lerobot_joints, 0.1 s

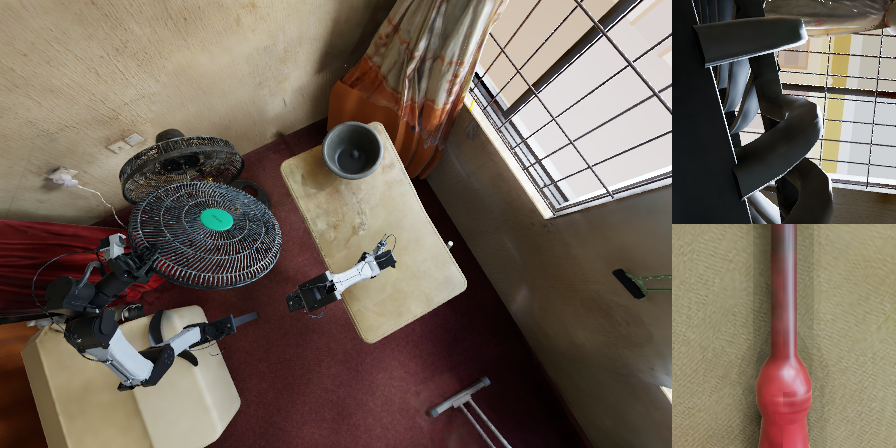R joints -84 96 54 -38 -8 -32, 56 -539 22, 16 -17 -97, -77 -63 -2, 21. L joints -10 82 129 -60 53 -81, 250 54 555, 45 -88 -14, 9 -11 99, 17. Camera 14 -366 1270, 20 -7 -98, -33 -94 0
{"right_j1.pos": -84.0, "right_j2.pos": 95.9, "right_j3.pos": 54.1, "right_j4.pos": -37.7, "right_j5.pos": -7.8, "right_j6.pos": -32.5, "right_grip.pos": 23, "left_j1.pos": -9.8, "left_j2.pos": 81.6, "left_j3.pos": 128.7, "left_j4.pos": -60.2, "left_j5.pos": 52.7, "left_j6.pos": -80.9, "left_grip.pos": 18}

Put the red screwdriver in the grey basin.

{"right_j1.pos": -80.0, "right_j2.pos": 93.1, "right_j3.pos": 65.4, "right_j4.pos": -51.2, "right_j5.pos": -7.0, "right_j6.pos": -28.6, "right_grip.pos": 0, "left_j1.pos": -9.8, "left_j2.pos": 81.6, "left_j3.pos": 128.7, "left_j4.pos": -60.2, "left_j5.pos": 52.7, "left_j6.pos": -80.9, "left_grip.pos": 0}
